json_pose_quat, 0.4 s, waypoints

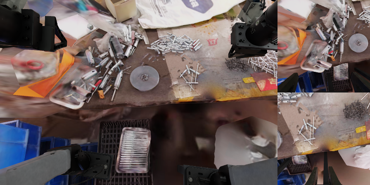R 355 -229 201, 18 2 -98, -2 -100 -2, 20. L 276 274 301, 48 0 -88, -1 -100 -1, 92. Camera 53 1 545, 40 10 -91, 12 -99 -6
{"right": {"position": [0.355, -0.229, 0.201], "rotation": [0.011, -0.996, 0.011, -0.088], "gripper": 0.020}, "left": {"position": [0.276, 0.274, 0.301], "rotation": [0.002, -0.969, 0.006, -0.246], "gripper": 0.092}}

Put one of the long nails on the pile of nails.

{"right": {"position": [0.452, -0.185, 0.060], "rotation": [0.000, -0.998, 0.065, 0.010]}}
